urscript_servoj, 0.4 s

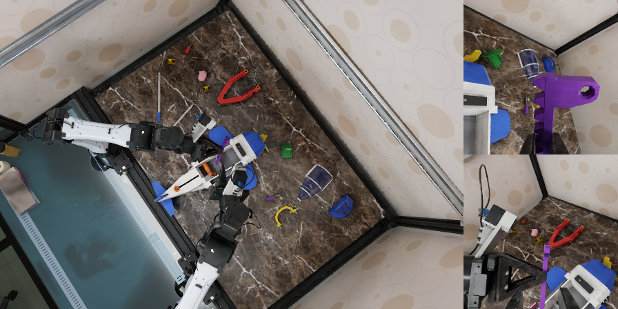R joints 27 75 81 -30 -27 6, 314 -66 384, 51 78 -37, 72 -62 -31, 29. L joints -41 78 59 -4 1 -52, 332 15 280, 68 -62 -39, -19 -66 72, 13. Camera 262 -157 1346, 9 12 -99, 81 -59 0
servoj([0.4723, 1.3007, 1.4143, -0.5316, -0.4779, 0.1041]) # right
rq_move(175) # right
servoj([-0.7178, 1.3649, 1.0374, -0.0639, 0.0256, -0.9001]) # left
rq_move(220) # left

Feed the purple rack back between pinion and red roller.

servoj([0.4829, 1.3202, 1.4149, -0.4920, -0.4504, 0.1044]) # right
servoj([-0.7257, 1.3611, 1.0698, -0.0096, 0.0008, -0.9107]) # left
rq_move(255) # left
